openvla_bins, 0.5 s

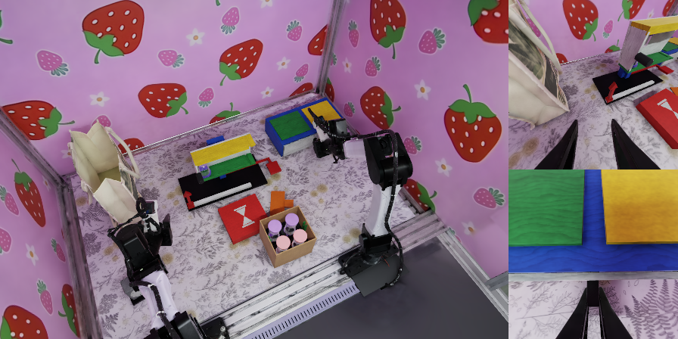R 253 -98 1342, -29 -11 95, 91 -35 23, 12. L -288 149 1026, 0 -52 85, 100 -1 -1, 45. Camera 1096, -1 -56 -83

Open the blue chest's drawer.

141 155 110 130 127 125 1 128 128 128 128 128 128 125
